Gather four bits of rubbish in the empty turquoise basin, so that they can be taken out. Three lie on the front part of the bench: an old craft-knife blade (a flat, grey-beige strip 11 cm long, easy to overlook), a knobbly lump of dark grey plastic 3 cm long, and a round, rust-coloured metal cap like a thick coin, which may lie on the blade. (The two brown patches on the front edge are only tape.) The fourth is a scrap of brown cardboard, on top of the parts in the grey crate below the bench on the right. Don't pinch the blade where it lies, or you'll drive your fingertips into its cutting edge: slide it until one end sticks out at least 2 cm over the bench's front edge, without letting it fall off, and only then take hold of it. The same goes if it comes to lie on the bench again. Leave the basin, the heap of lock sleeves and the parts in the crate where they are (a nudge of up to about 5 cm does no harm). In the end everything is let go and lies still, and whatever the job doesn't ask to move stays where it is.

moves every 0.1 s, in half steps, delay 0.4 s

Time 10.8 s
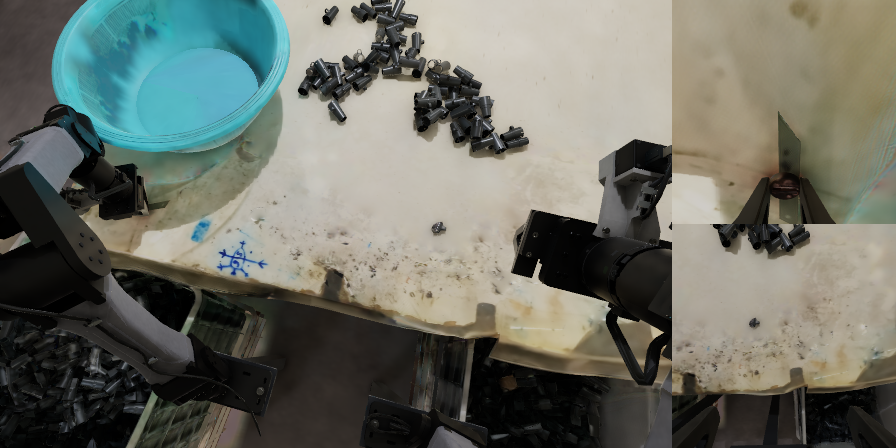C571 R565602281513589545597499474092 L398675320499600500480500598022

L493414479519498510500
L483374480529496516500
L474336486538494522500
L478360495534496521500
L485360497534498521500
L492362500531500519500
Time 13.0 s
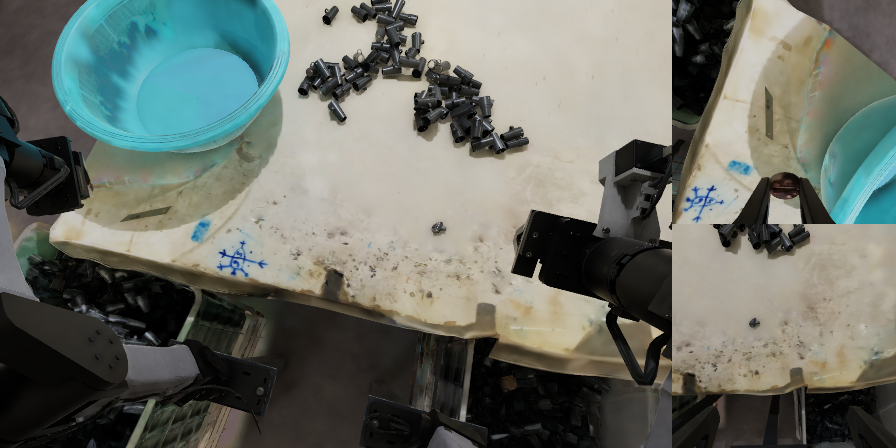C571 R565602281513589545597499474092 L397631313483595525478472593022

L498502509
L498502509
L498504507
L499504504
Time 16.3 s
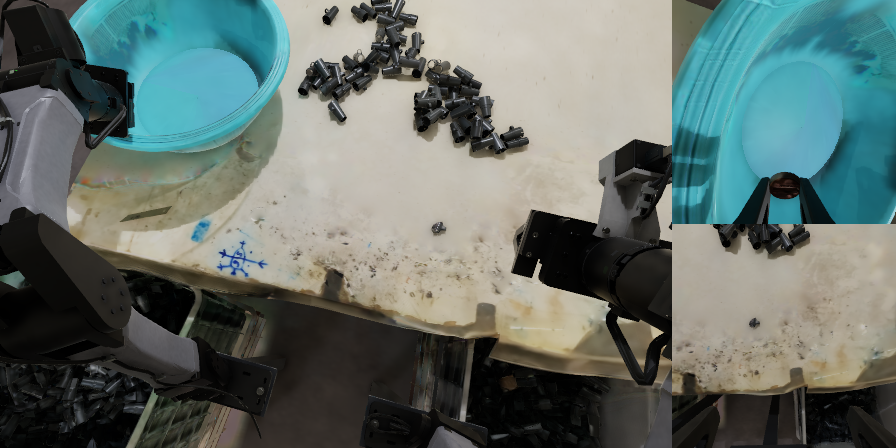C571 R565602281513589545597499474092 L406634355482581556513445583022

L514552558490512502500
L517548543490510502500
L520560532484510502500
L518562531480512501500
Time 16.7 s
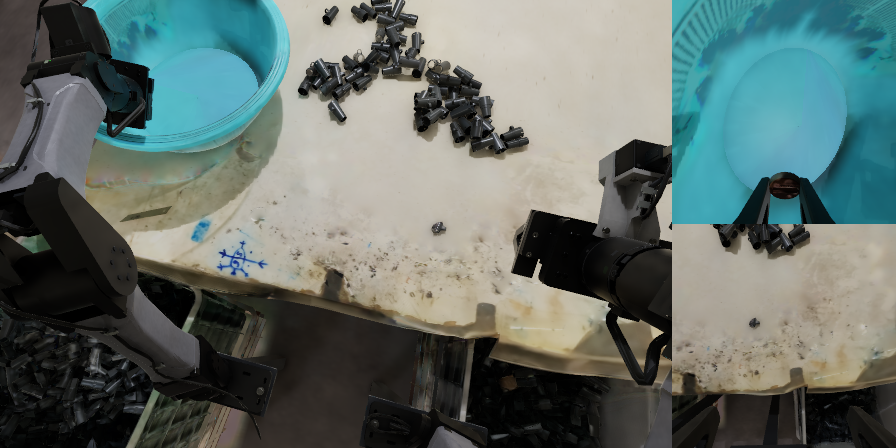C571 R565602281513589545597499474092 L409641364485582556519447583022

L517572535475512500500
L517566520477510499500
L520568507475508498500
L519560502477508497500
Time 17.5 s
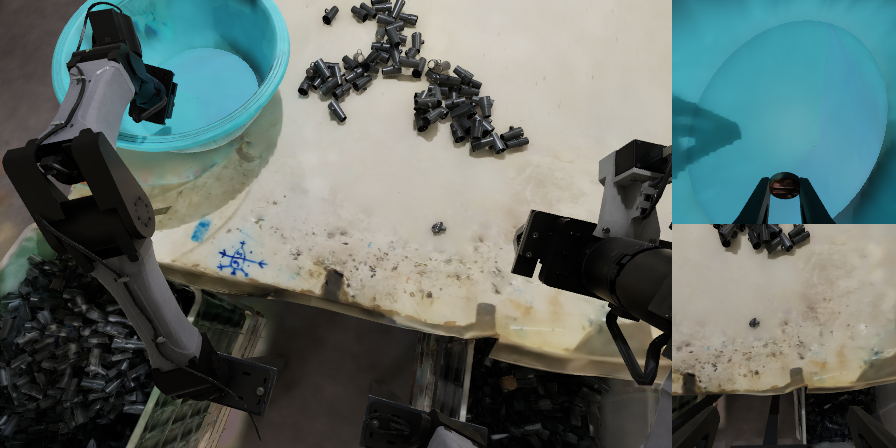C571 R565602281513589545597499474092 L409660376490589545524459588022

L517534494485504499500
L515534494487504499500
L515530492488504501500
L515528492490504500500
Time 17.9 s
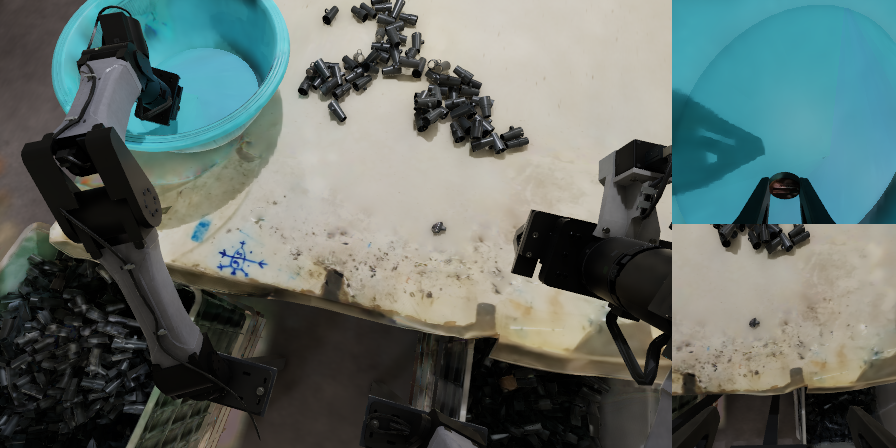C571 R565602281513589545597499474092 L410666377491591540525463590022

L515526494490504500500
L515526494490504500500
L515530494490504500500
L515524494490504500520
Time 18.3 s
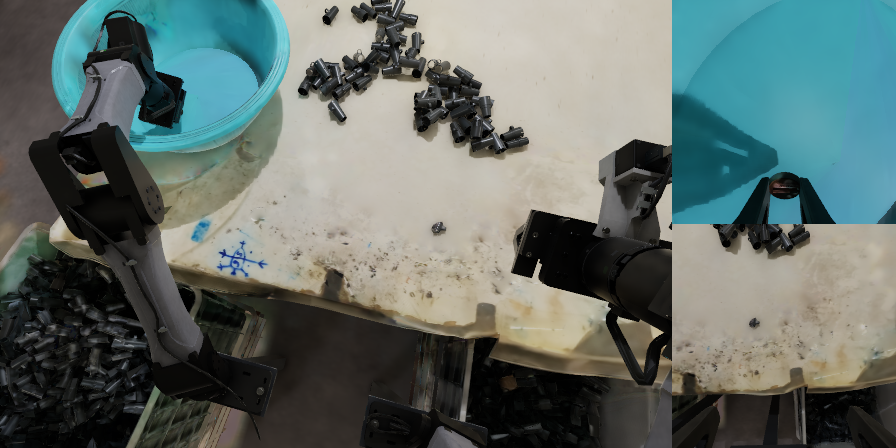C571 R565602281513589545597499474092 L410669377492592538525466590022

L516518496492504500520
L514516497492504500513
L514520490490504500500
L515520492490504500500
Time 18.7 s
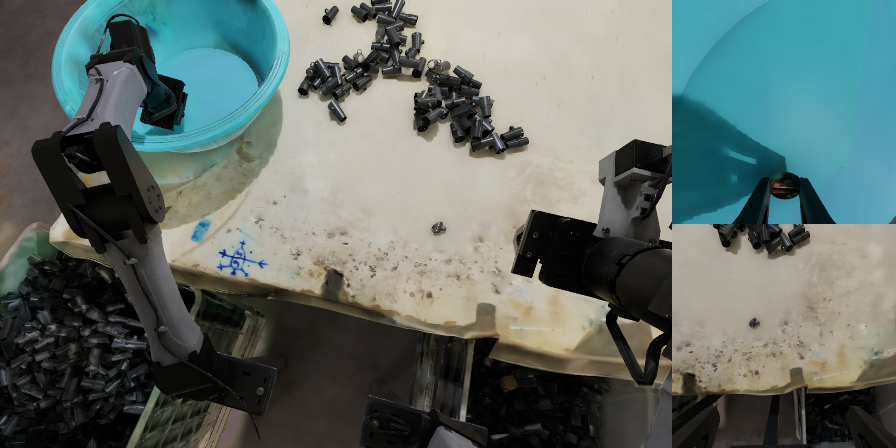C571 R565602281513589545597499474092 L410671377492593536525467591025

L514520490490504500500
L515520492490502500500
L512520491492502500500
L508518490492500500500
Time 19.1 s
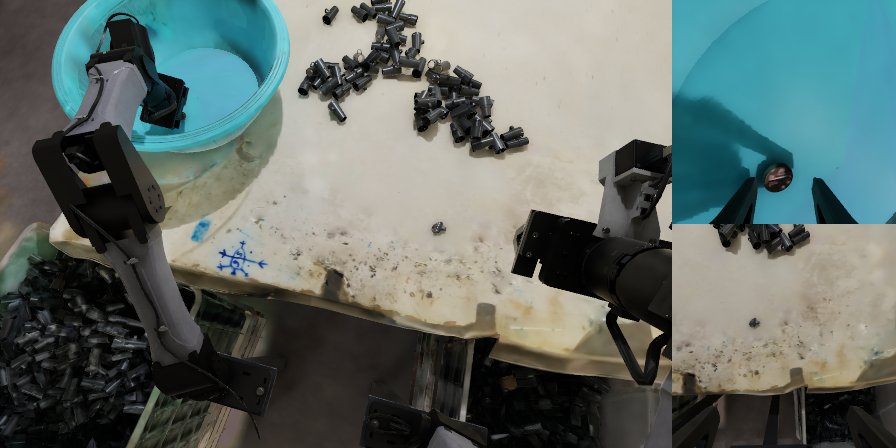C571 R565602281513589545597499474092 L410670377492593537526466591041

L505518488494500499500
L505518488494500499500
L505518488493500498500
L503516489493500498500
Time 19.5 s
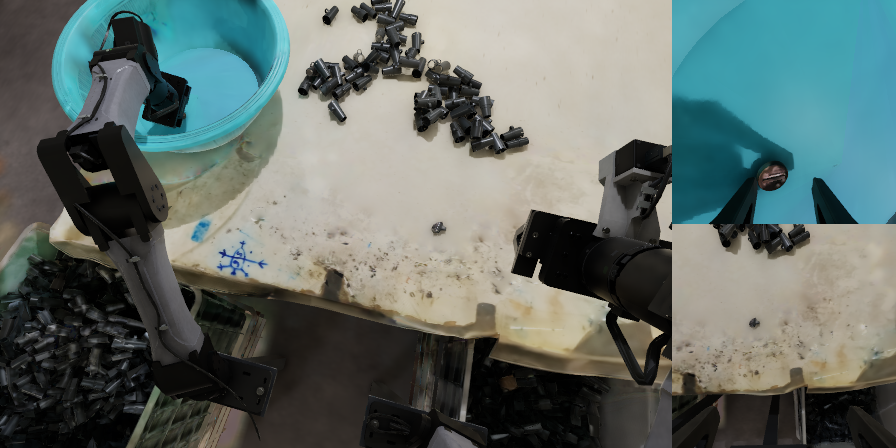C571 R565602281513589545597499474092 L411670378492593537527467590041

L503516489493500498500
L503516489493500498500
L503516489493500498500
L503516489493500498500
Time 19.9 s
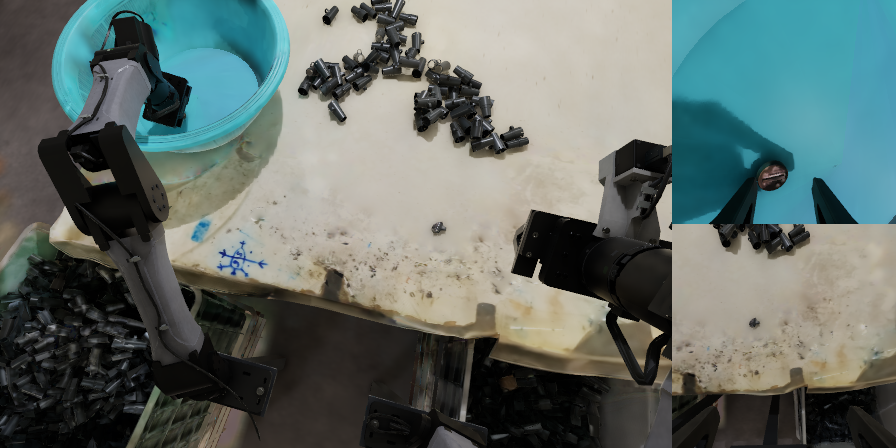C571 R565602281513589545597499474092 L411670378491593536527467590041

L503516489
L503516489
L503516489
L503482489500500500500
L503450487506502501500
L506408472514504505500
L506368457523508511500
L501326454532512515495
L491328490541510515495
L483342525543506514490
L484334518547508517490
L485320497550510519490
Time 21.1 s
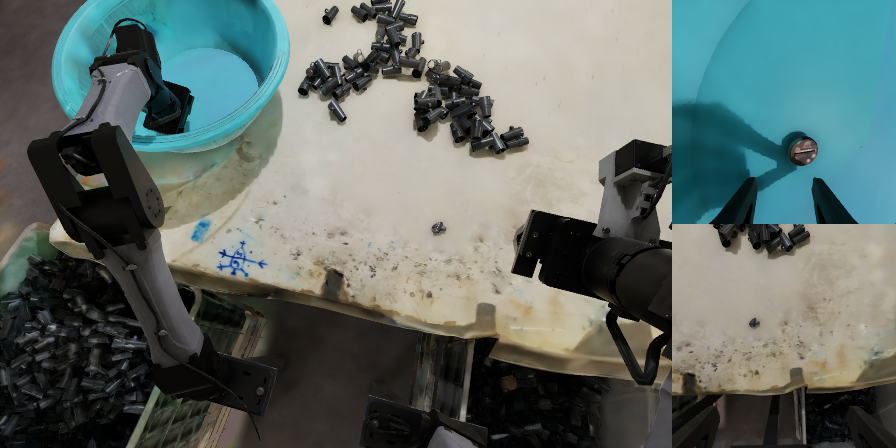C571 R565602281513589545597499474092 L414670369492595531529473592040

L484324502550508519490
L480332519549504515490
L479326513549506517490
L479358513543504514491
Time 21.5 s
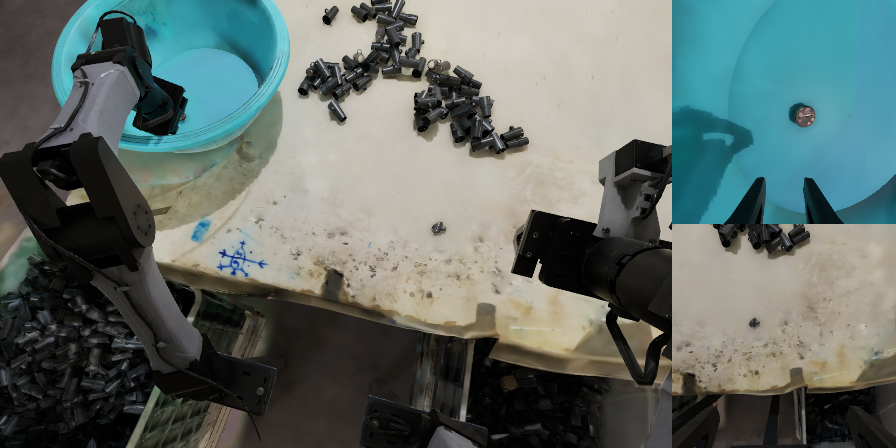C571 R565602281513589545597499474092 L415660364491593535534470589027

L477338481543506516493
L477346489543504514495
L476336461539506517495
L473356476536504514500
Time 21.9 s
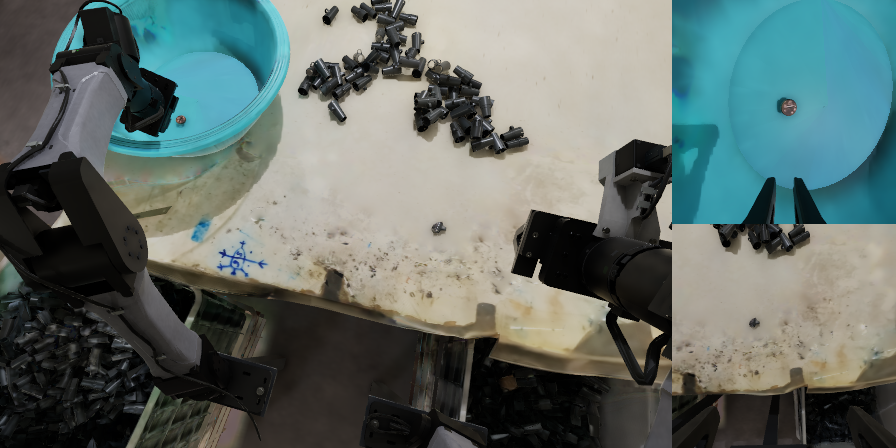C571 R565602281513589545597499474092 L416649361490591541539466585012

L472380453528502512500
L473396441521500509500
L474408420513500509500
L476406444516500508500
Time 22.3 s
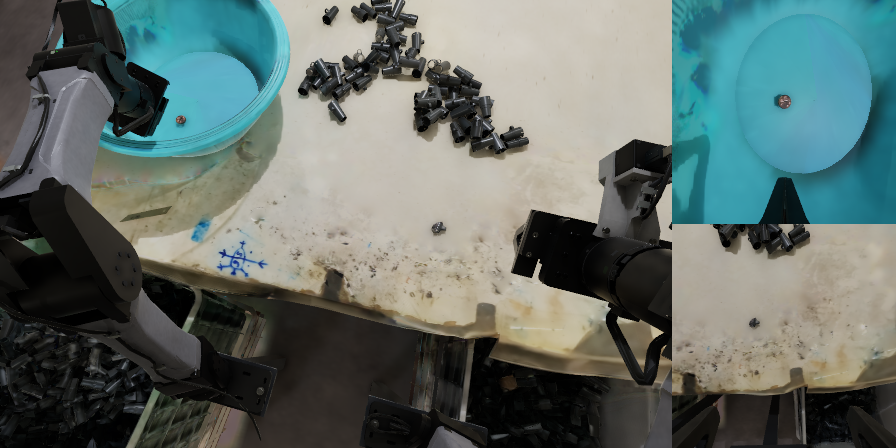C571 R565602281513589545597499474092 L416640356488588546544463582000

L476410442516500508500
L476420434512500507500
L473430416508498506500
L477426440513498509500
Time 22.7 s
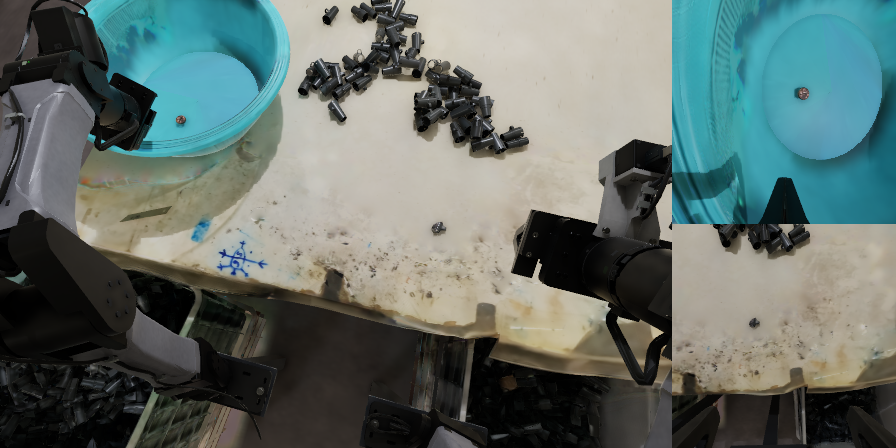C571 R565602281513589545597499474092 L414636346488589543545466583000

L477434440513498509500
L476446436513500509500
L470456421509498510500
L470472429515498513500
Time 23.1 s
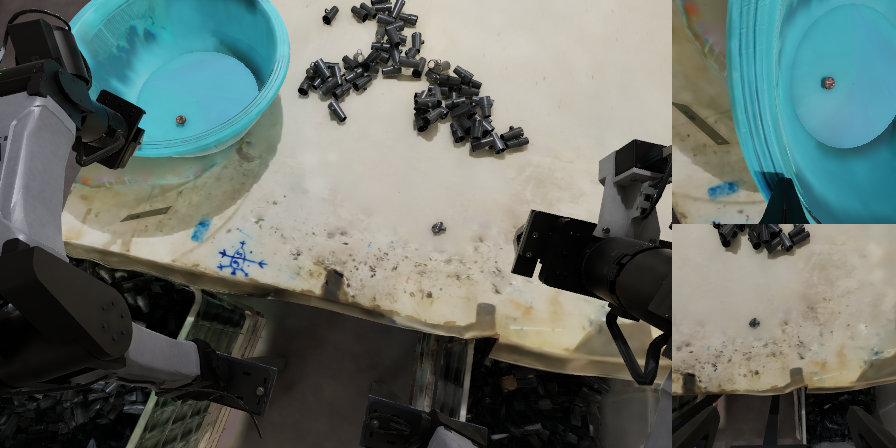C571 R565602281513589545597499474092 L412635335488593536544473585000

L477488448522500515500
L477498466527502516500
L471502501540502519500
L465504527548502521500
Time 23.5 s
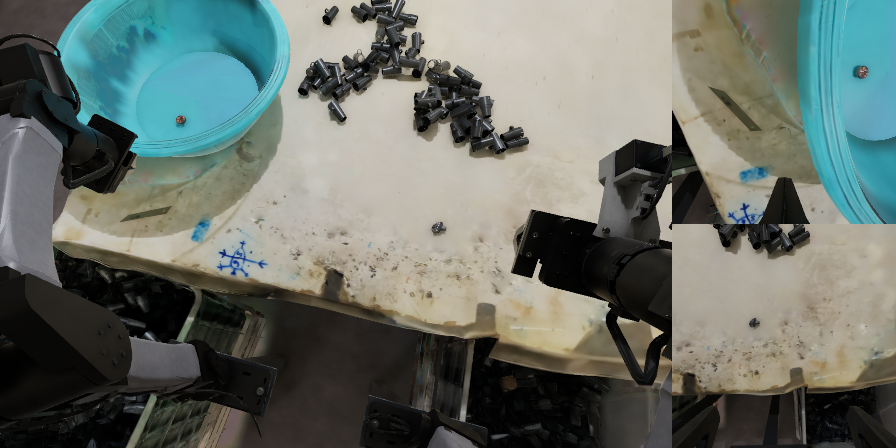C571 R565602281513589545597499474092 L410637323489595528544479587000

L465500542553502522500
L464498556550500521500
L463498567548500519500
L461486569544500518500
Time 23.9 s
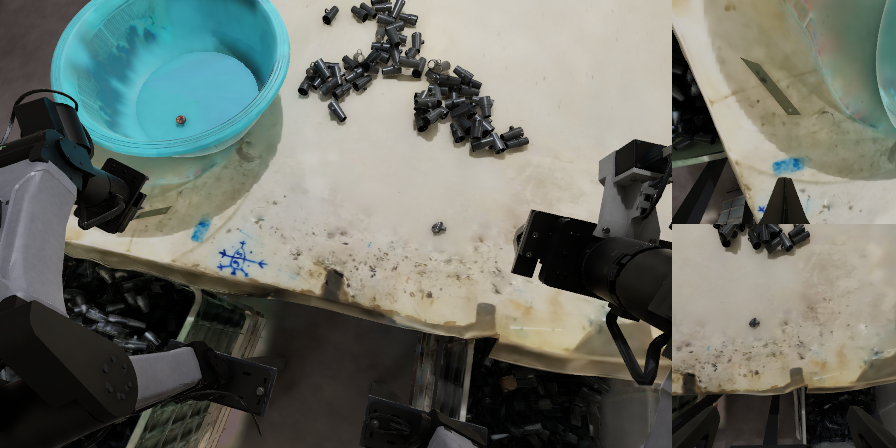C571 R565602281513589545597499474092 L412650310491597521545485588000

L465492568534500514500
L469496565527498510500
L472496560523498509500
L473490556522498507500
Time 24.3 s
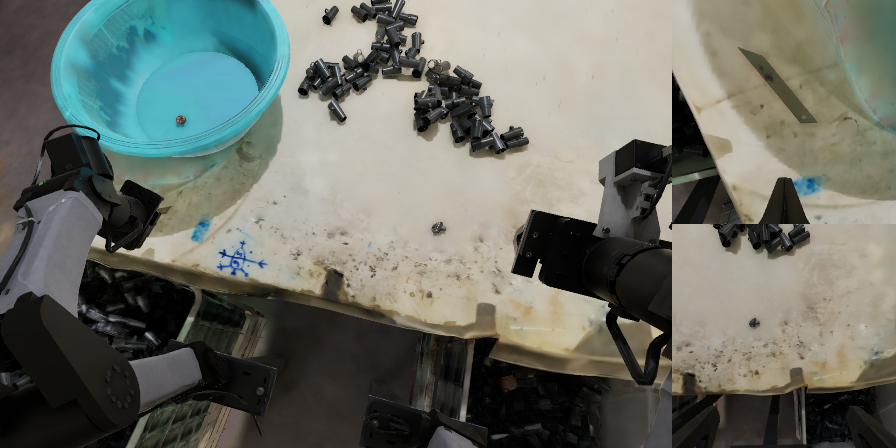C571 R565602281513589545597499474092 L412661309490596525546482587000

L473482556523498509500
L473474558525496508500
L474466562527496510500
L473460566529496509500
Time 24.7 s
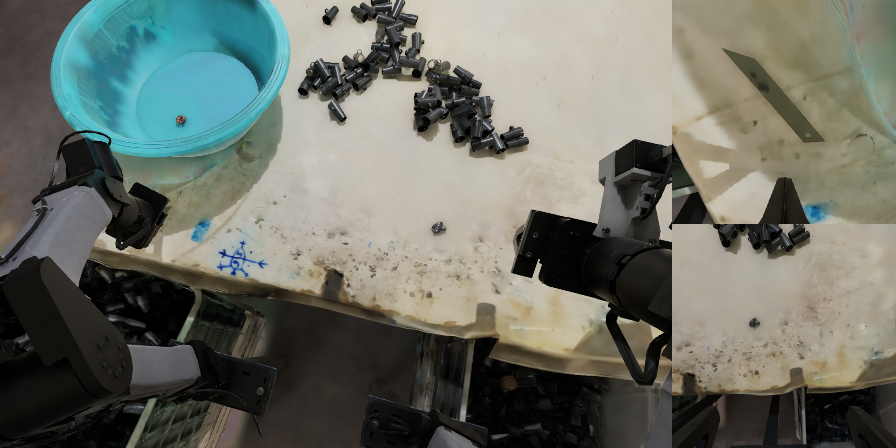C571 R565602281513589545597499474092 L411669311491597522546484588000

L471458569530498511500
L471460569529496509500
L472464564527496510500
L475464560527496510500
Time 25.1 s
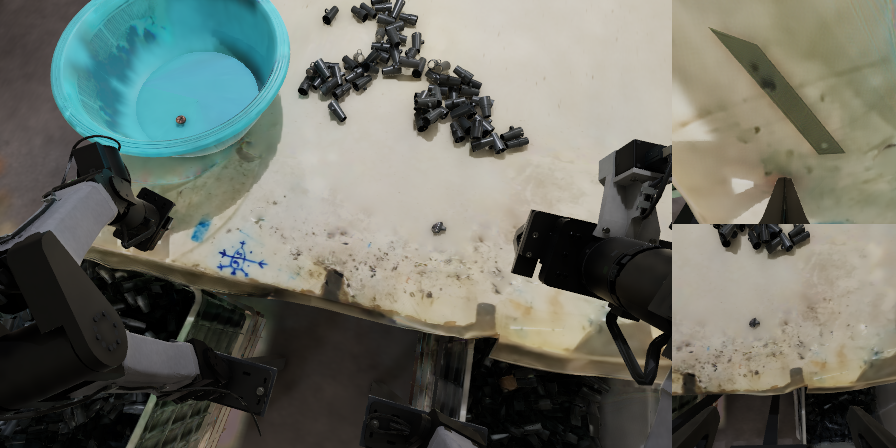C571 R565602281513589545597499474092 L411674310494598517545488588000

L476464555527496510500
L478464553527496508500
L478464553527496508500
L478464553527496508500
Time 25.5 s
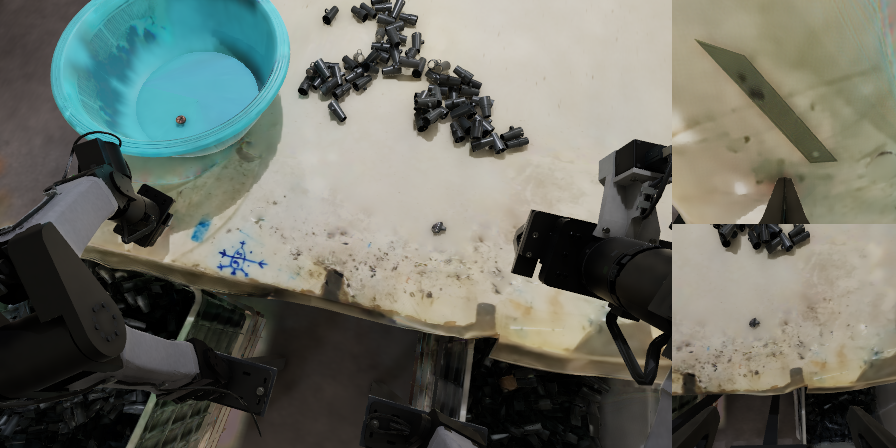C571 R565602281513589545597499474092 L411674312494598517546488588000

L477464551527496508500
L477466549525496508500
L480466544523496509500
L482470535518498508500
L487474524514498507500
L491480514509498504500
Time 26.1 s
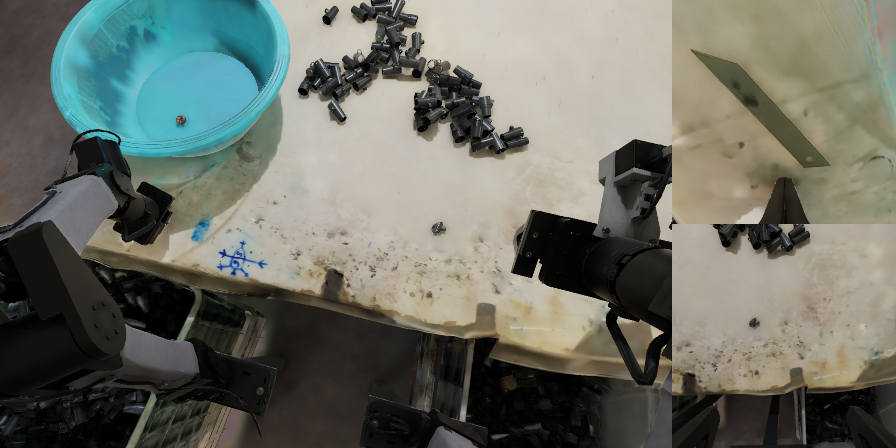C571 R565602281513589545597499474092 L410674314493598519546486588000

L495482505505500503500
L497486503
L498490500
L500496498
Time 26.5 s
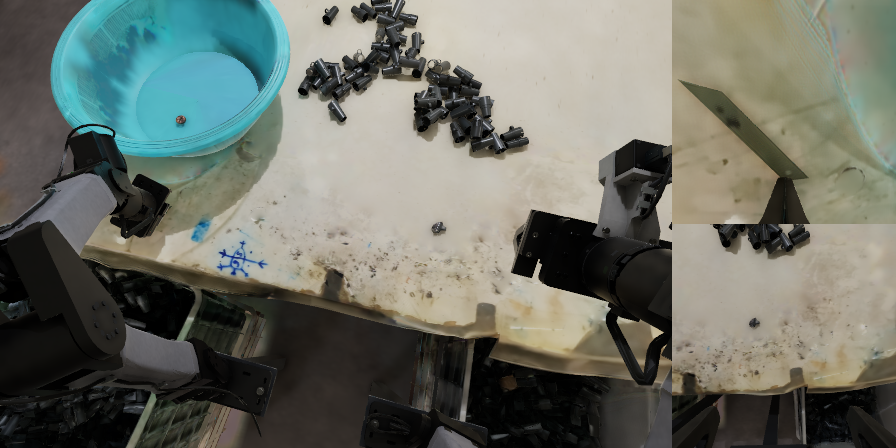C571 R565602281513589545597499474092 L408672318490596525545481587000

L501500496
L501502496
L501502496
L501502496
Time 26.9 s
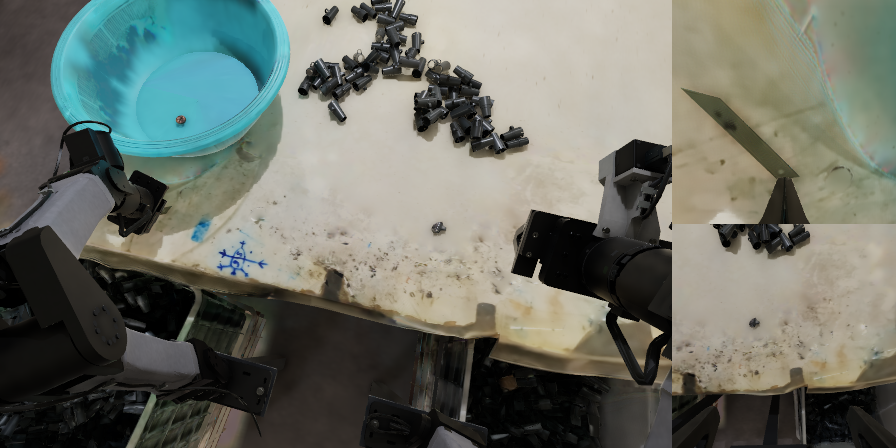C571 R565602281513589545597499474092 L408670319489595528545480587000

L501502496
L501502496
L503502495
L503502495
L503502495
L501512496496500499500
L501518498495500497500
L501520498493500498500
L501526498493500496500
L501532496491500496500
L502540493488500495500
L504540491488500495500
L502538493490500494500
L502536493491500496500
L503532495491500496500
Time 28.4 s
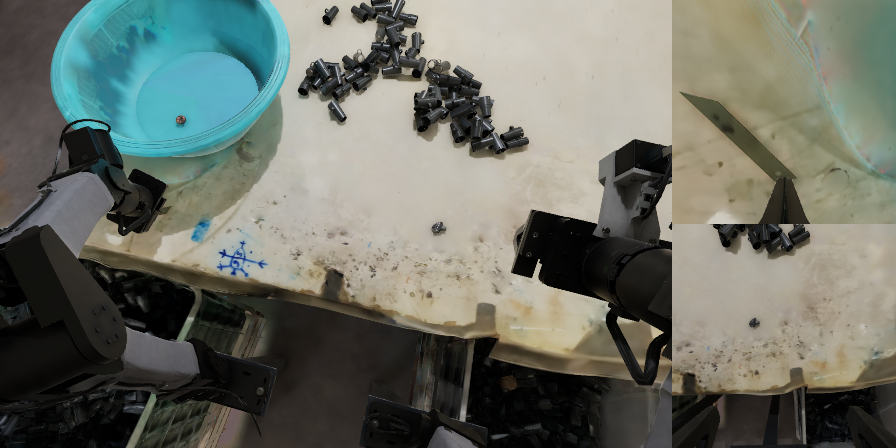C571 R565602281513589545597499474092 L408670320489595528545480587000

L503530497493500498500
L501526498493500498500
L501524496493500498500
L501524496495500497500
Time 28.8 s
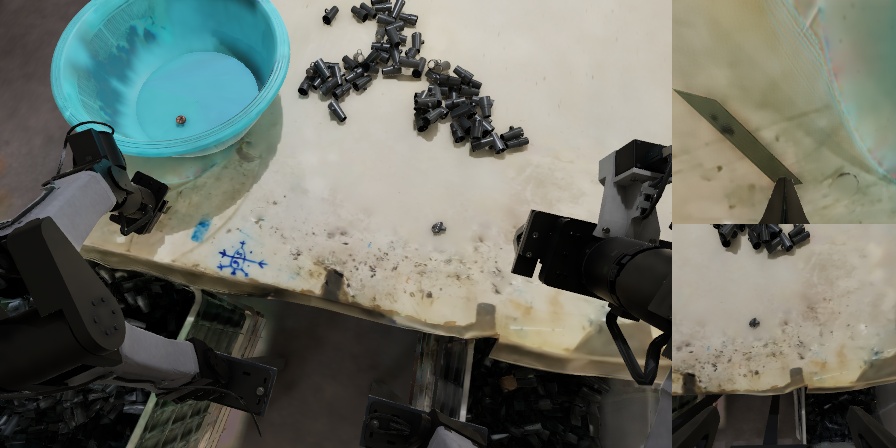C571 R565602281513589545597499474092 L408672319490596526545481587000

L501524496495500497500
L503522497
L501516498
L501514498
L501514496
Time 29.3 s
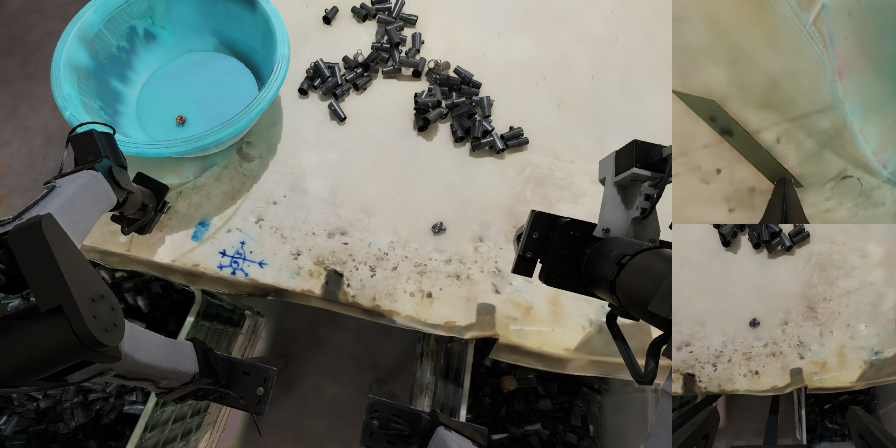C571 R565602281513589545597499474092 L408674319491596525545482588000

L503514495
L503514495
L503514495
L502514493
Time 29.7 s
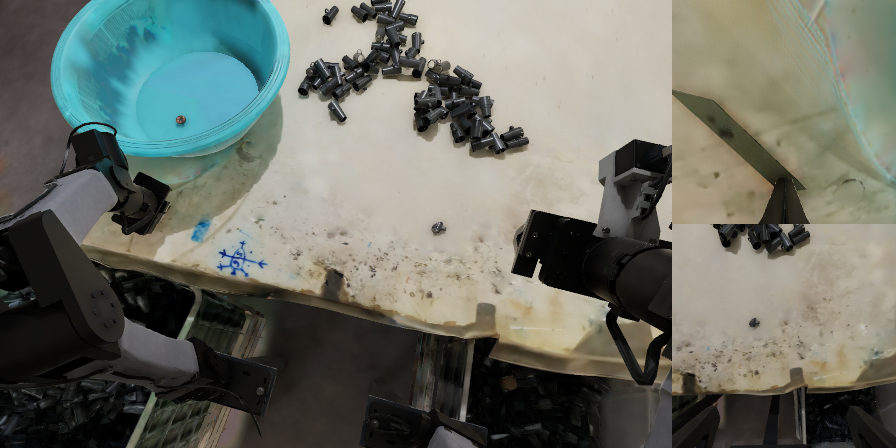C571 R565602281513589545597499474092 L408674319491596525545482588000

L502514491
L504514491
L504514491
L498514490
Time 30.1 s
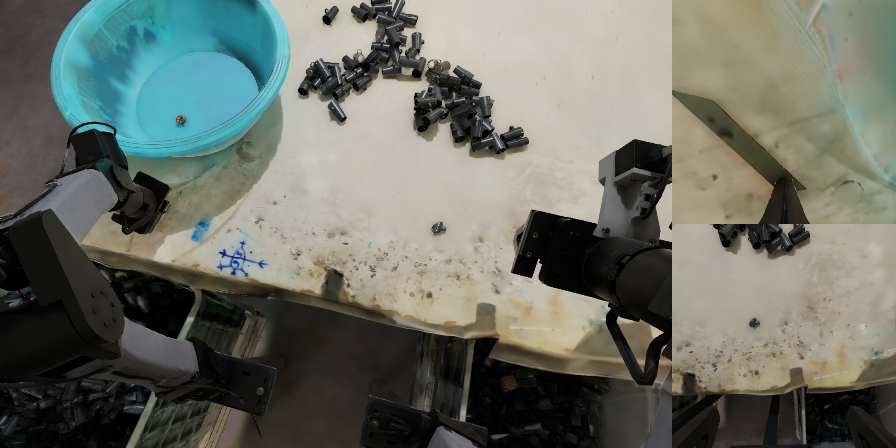C571 R565602281513589545597499474092 L408674320491596525545482588000

L491516490
L481518488
L472518486
L467520481494500499500
L463520474492500500500
L462520470490500502500
L461520466488500503500
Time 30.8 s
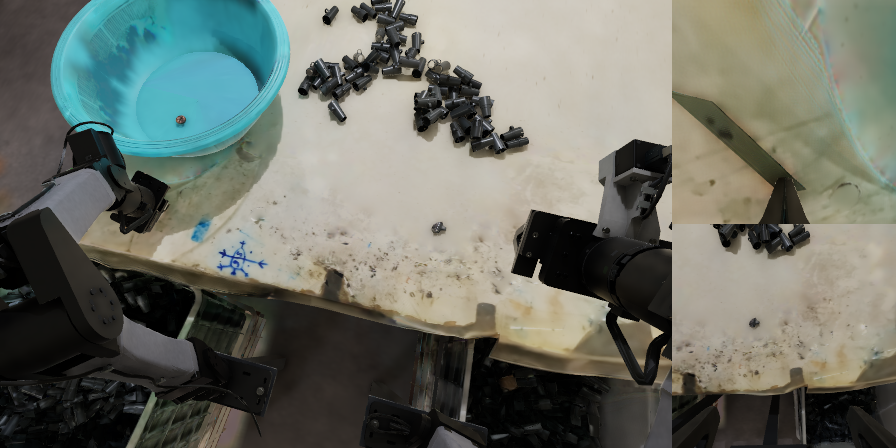C571 R565602281513589545597499474092 L407674321492596527545480587000

L462520464488500501500
L460520462486500501500
L462520462486500501500
L464520461486500501500
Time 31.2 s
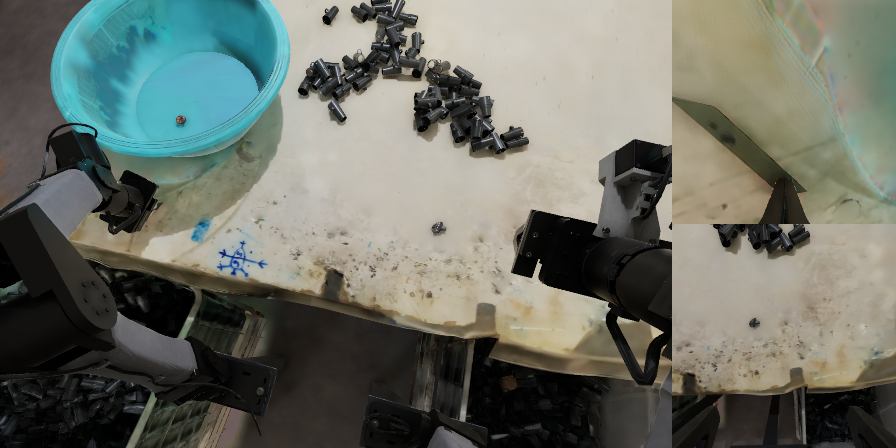C571 R565602281513589545597499474092 L402674321493595529545477586000

L465520459486500501500
L465520459486500501500
L465520459485500499500
L465520459485500499500
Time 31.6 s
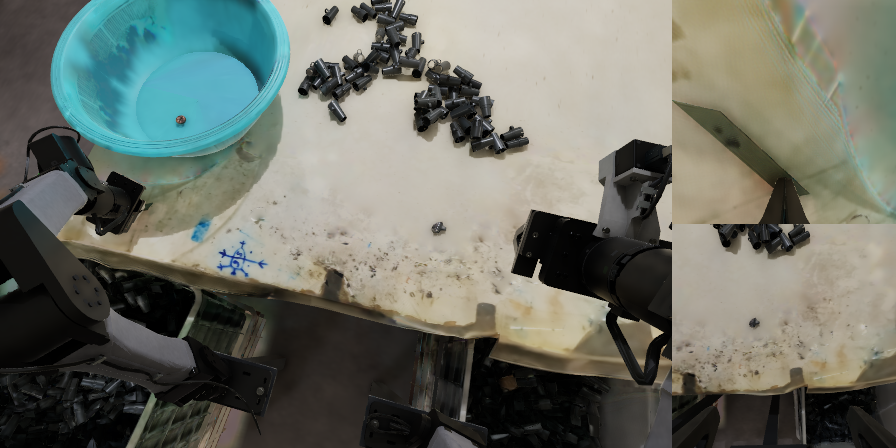C571 R565602281513589545597499474092 L395674321492595530545476586000

L467520459484500500500
L471520456483500498500
L473520455483500498500
L472520453483498496500
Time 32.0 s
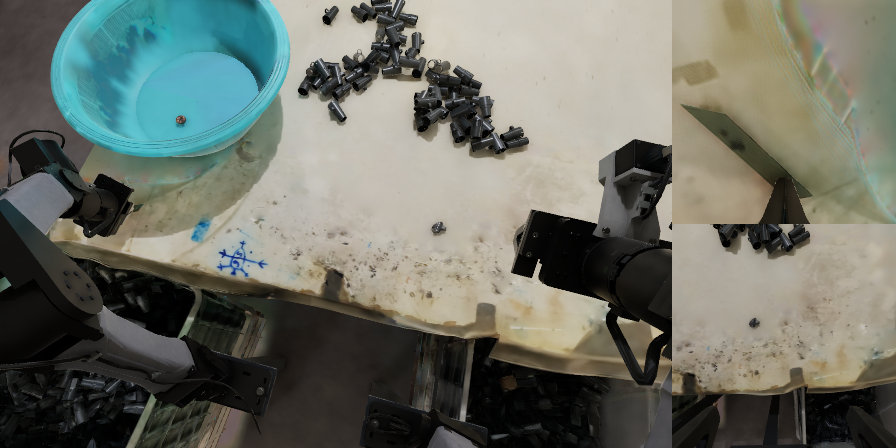C571 R565602281513589545597499474092 L390674320491595531545476586000

L474522453483498496500
L476522452483498496500
L478522452482500494500
L478522452480500495500
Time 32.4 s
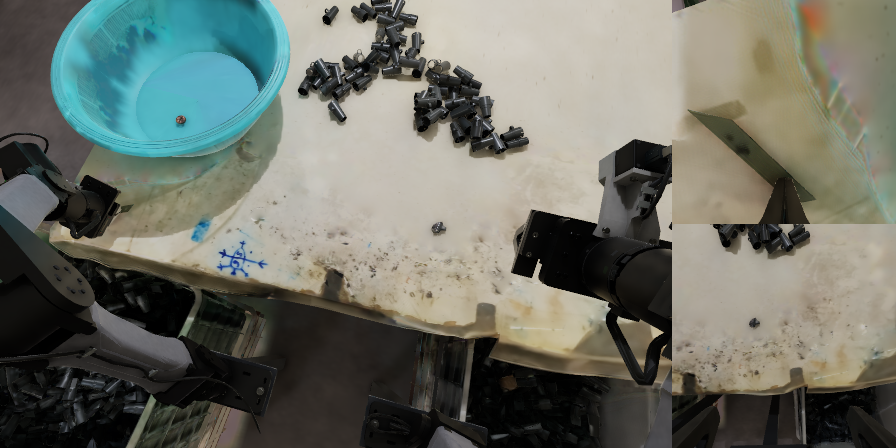C571 R565602281513589545597499474092 L383674319490594532546476586000

L489522453480500495500
L493522454482500494500
L495522454482500494500
L491522455482498492500
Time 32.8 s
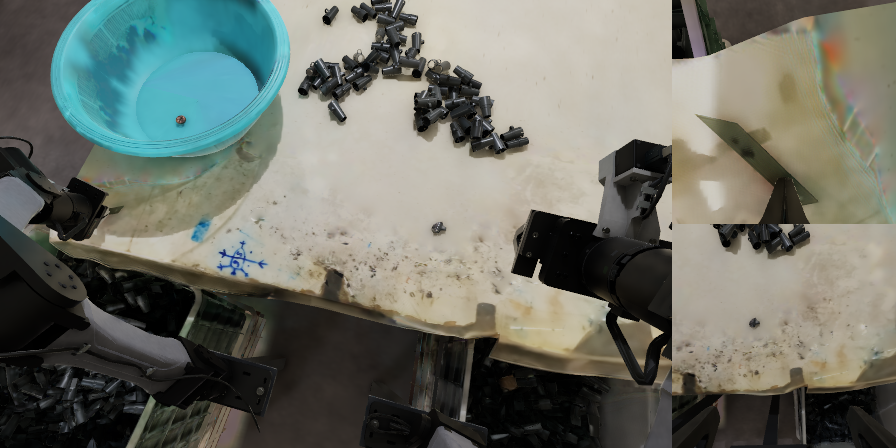C571 R565602281513589545597499474092 L377674318489594532546476586000

L495522456482498492500
L498522457482498492500
L500522457482498492500
L495522456482498494500
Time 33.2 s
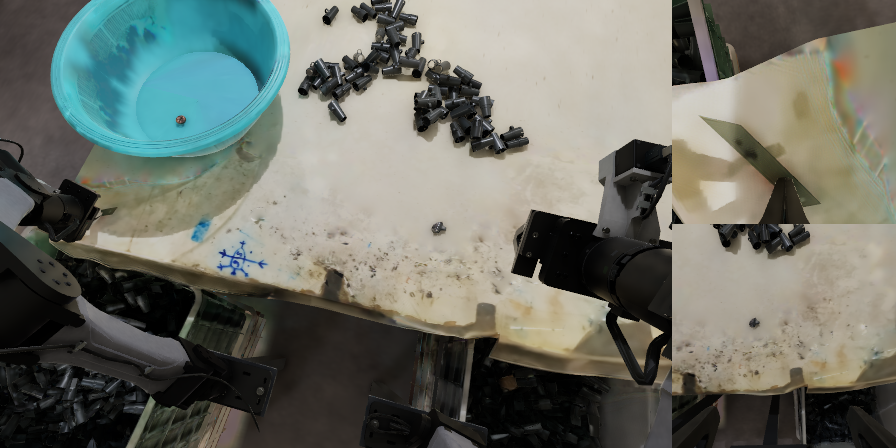C571 R565602281513589545597499474092 L374674318489594532547477585000

L495522456484498494500
L502522458484498494500
L507522459484498494500
L509522463482498492500
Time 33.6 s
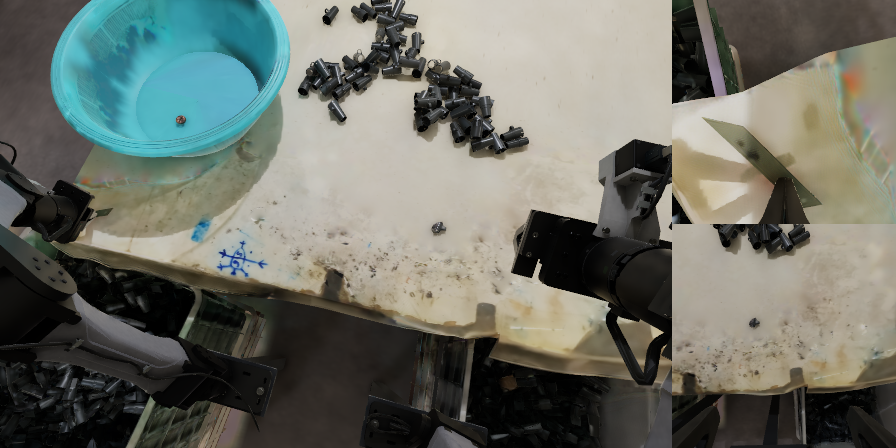C571 R565602281513589545597499474092 L372674317489594531547477585000

L509522463482498492500
L509522463484496492500
L509522463484496494500
L510522465484496494500
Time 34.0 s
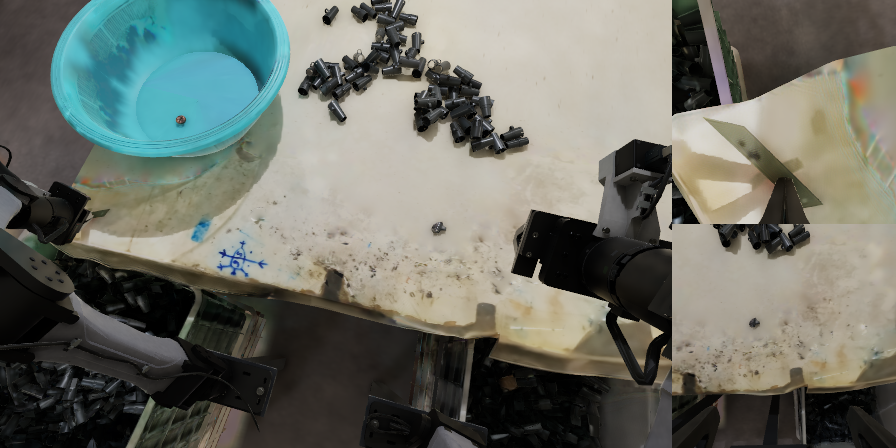C571 R565602281513589545597499474092 L370674316489594531547477585000

L512522466484498494500
L512520466484498494500
L512522466484496494500
L512520466486496493500
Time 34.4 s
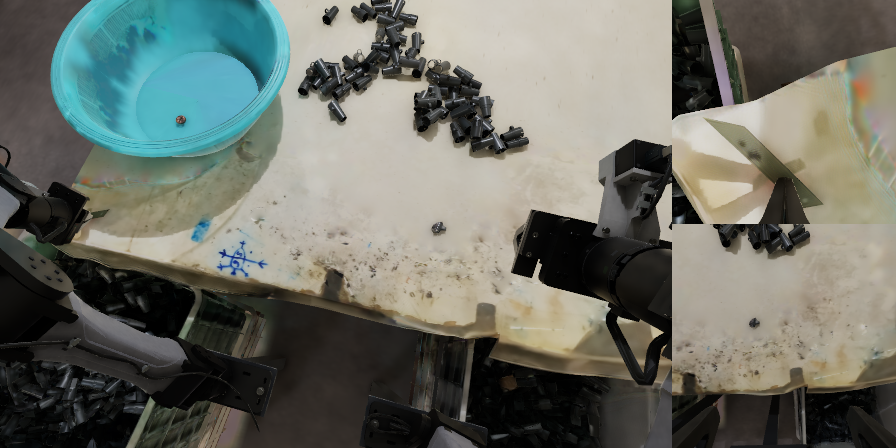C571 R565602281513589545597499474092 L370674316490595530547478586000

L513520468486496493500
L513520468486496493500
L513520468486498493500
L513520468486496495500
L513520468486496493500
L513520468486498493500
L512520466486496493500
L509518463486496493500
L509516461486496495500
L507514459486498493500
L509512461486498493500
L512508464486498493500
L513506470488498495500
L515502478491500496500
L514486480494500499500
